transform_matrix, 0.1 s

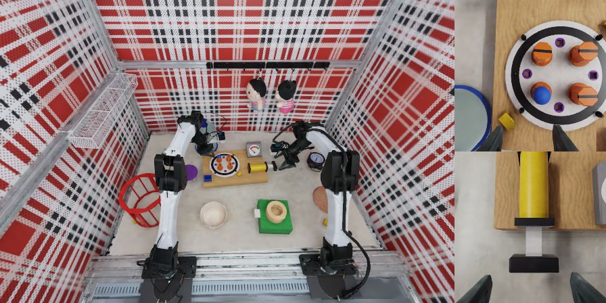R 433 -187 100, -5 52 -85, 99 11 0, 75. L 492 151 123, 11 -46 -88, -99 -11 -7, 48. Camera -140 91 837, 66 -2 -75, -2 -100 1
right matrix: -0.092 0.994 -0.052 0.433 0.847 0.106 0.521 -0.187 0.524 0.004 -0.852 0.100; gripper: 0.075
left matrix: 0.068 -0.992 0.111 0.492 -0.881 -0.112 -0.460 0.151 0.469 -0.066 -0.881 0.123; gripper: 0.048

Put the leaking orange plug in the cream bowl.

right matrix: -0.093 0.994 -0.052 0.433 0.847 0.107 0.521 -0.187 0.523 0.005 -0.852 0.100; gripper: 0.076
left matrix: 0.082 -0.995 0.051 0.479 -0.865 -0.096 -0.492 0.143 0.495 -0.004 -0.869 0.115; gripper: 0.047
